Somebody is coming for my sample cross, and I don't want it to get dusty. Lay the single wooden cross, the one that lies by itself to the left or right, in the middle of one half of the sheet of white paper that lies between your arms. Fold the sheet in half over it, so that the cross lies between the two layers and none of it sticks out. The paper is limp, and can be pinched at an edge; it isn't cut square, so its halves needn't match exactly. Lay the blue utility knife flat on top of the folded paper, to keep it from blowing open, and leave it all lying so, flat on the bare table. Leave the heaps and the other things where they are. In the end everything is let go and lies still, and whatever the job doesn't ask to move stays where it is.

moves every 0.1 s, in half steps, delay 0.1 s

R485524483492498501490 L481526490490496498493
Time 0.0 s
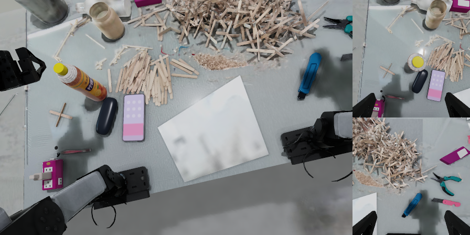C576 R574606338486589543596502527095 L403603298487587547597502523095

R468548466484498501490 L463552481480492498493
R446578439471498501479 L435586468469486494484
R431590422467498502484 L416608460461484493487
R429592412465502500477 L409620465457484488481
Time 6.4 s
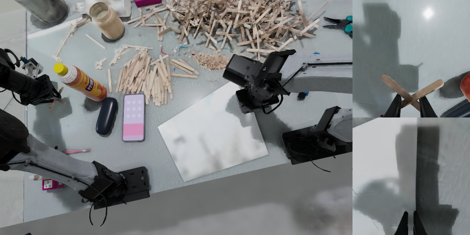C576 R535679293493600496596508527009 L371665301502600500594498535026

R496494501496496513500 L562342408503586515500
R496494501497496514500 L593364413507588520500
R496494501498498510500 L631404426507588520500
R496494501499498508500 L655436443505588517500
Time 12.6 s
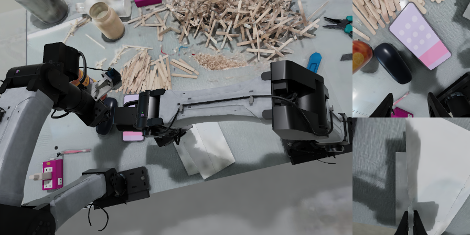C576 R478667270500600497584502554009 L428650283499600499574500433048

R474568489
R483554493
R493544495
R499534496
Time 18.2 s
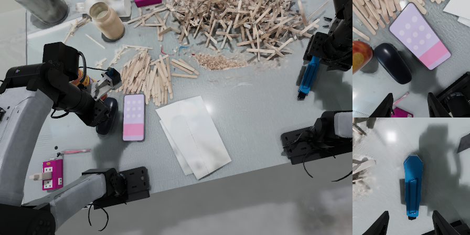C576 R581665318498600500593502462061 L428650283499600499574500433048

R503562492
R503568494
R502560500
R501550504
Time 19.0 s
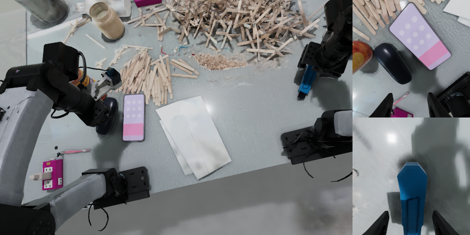C576 R581677318498600502592503462059 L428650283499600499574500433048

R500512490496500499488
R500512488494500499488
R500510490494500499488
R501508494496500499488
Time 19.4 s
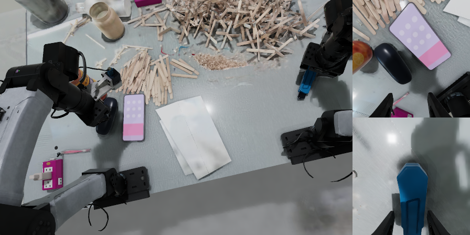C576 R581677318498600501592502462045 L428650283499600499574500433048

R501504496498500500488
R500502498500500500488
R500500498500500500488
R500500500500500500488
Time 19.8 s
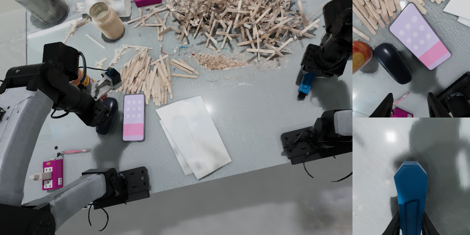C576 R581678317498600500592502462028 L428650283499600499574500433048

R500498500500500500488
R500498500500500500494
R488464498500496500494
R479428494500492500494
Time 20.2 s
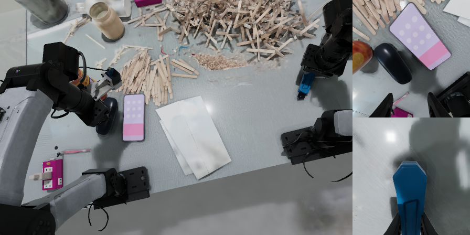C576 R581678317498600499592502462026 L428650283499600499574500433048

R442392485502482500504
R409374477502472500500
R377398451496466499500
R366428431491468496500
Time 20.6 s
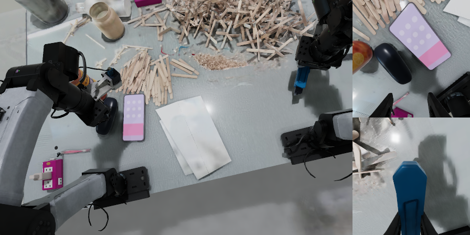C576 R570664317497600504597504476026 L428650283499600499574500433048

R363460418489472496500
R364476420493476495500
R364490422495480495500
R361496424498480498500
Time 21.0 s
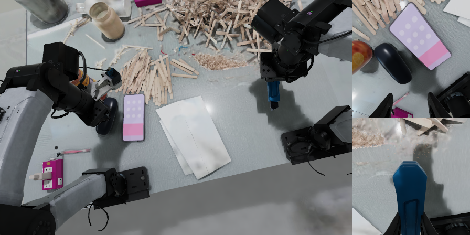C576 R542658303499600499600502506026 L428650283499600499574500433048

R361500424500480500500
R357502425504478503500
R354508422503476505500
R352512420503474507500
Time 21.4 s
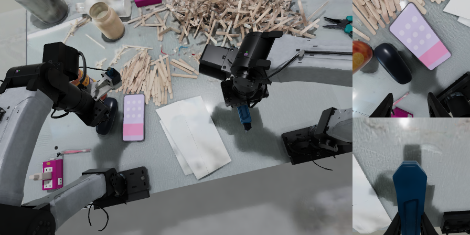C576 R523660290502600498597499523026 L428650283499600499574500433048

R358524421503474507500
R364534422503474507500
R399548441501484506500
R432554463501494506500
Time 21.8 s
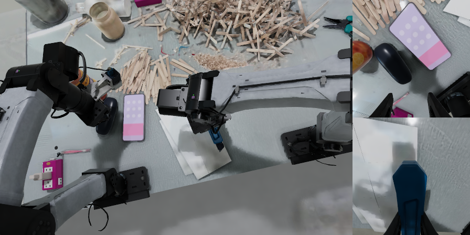C576 R502666277502600498592499540026 L428650283499600499574500433048

R464548485501502506500
R477540494501504506500
R486528497
R491516496
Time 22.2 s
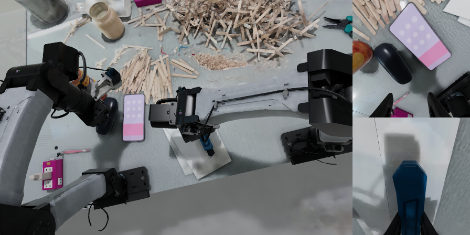C576 R496674274500600498591501542026 L428650283499600499574500433048

R492508497
R494506497
R496506497500500500519
R498504498500500500519
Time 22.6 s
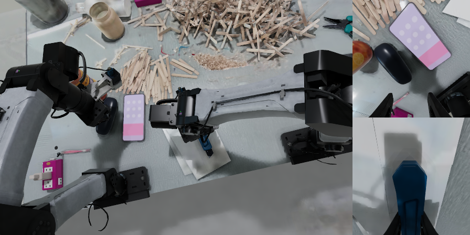C576 R495674274499600499591502542029 L428650283499600499574500433048

R499504496500500498513
R501504496
R501502496
hold
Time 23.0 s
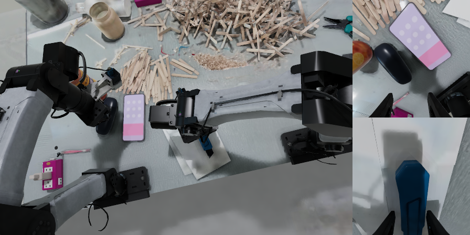C576 R495675273499600499591501541045 L428650283499600499574500433048

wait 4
R500462502
R500428502
R521386510
R547358519
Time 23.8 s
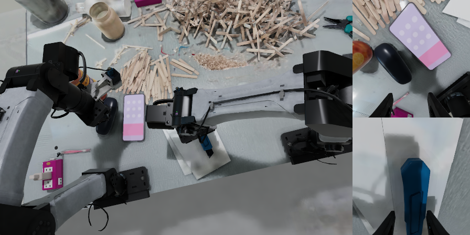C576 R494671273500600498591501541045 L428650283499600499574500433048

R589366535
R615386548
R611428547
R599462534499496492500
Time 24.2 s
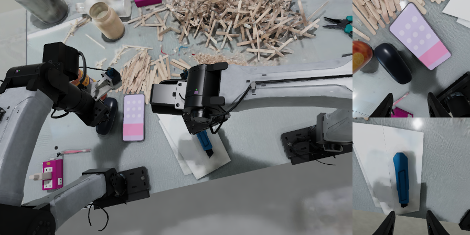C576 R503651278496600499592504540045 L428650283499600499574500433048

R562486515499494492500
R537496507501494496500
R521496506
R515496507
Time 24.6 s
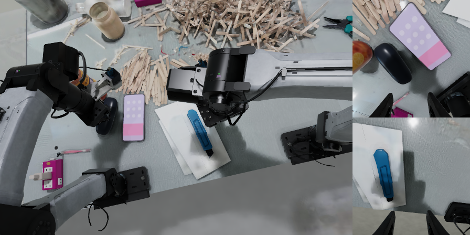C576 R511648280500600498591501540045 L428650283499600499574500433048

R513494506
R513494506
R509494506
R505496507
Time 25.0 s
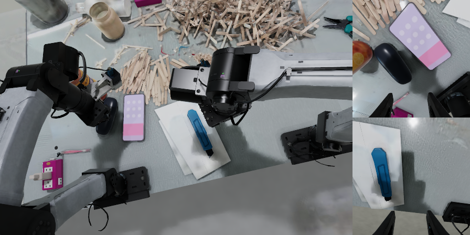C576 R513648280499600498591501541045 L428650283499600499574500433048

R501500504
hold
hold
hold
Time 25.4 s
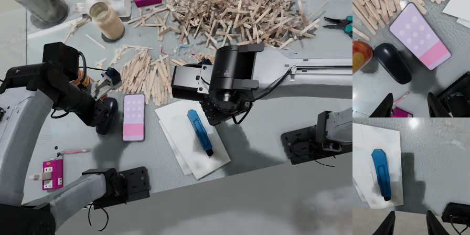C576 R513647281499600499591502542045 L428650283499600499574500433048

hold
hold
hold
hold
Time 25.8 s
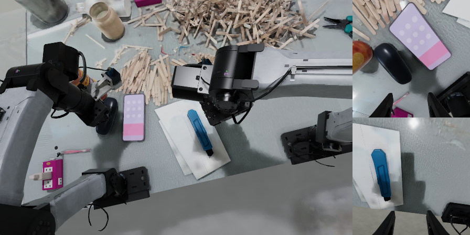C576 R513647281499600499591502542045 L428650283499600499574500433048

hold
hold
hold
hold
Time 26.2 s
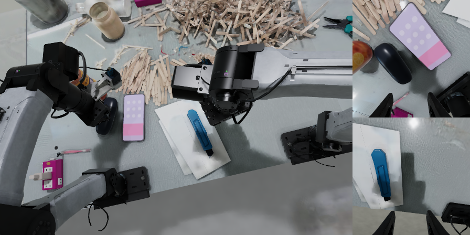C576 R513647281499600499591502542045 L428650283499600499574500433048

hold
hold
hold
hold
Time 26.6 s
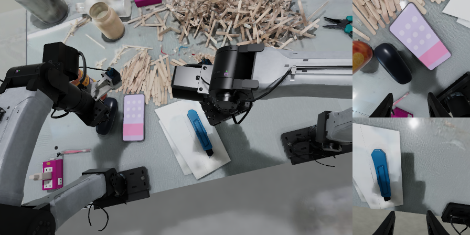C576 R513647281499600499591502542045 L428650283499600499574500433048

done
